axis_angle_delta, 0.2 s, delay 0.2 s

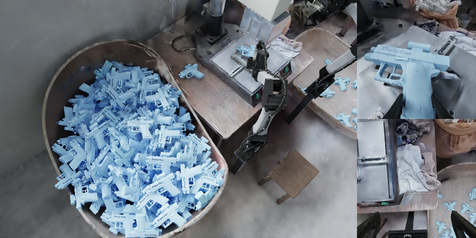R 273 -373 304, 44 -1 -90, -1 -100 0, 93. L 359 -35 154, 60 -62 -49, -71 -70 1, 39. Camera -111 961 1319, 35 -30 -89, -65 -76 0

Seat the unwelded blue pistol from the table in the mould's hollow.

right position: 0.0 0.0 0.0
left position: 0.0 -0.1 -1.5; rotation: 0.69 0.72 -0.08 1.7; gripper: 0.0
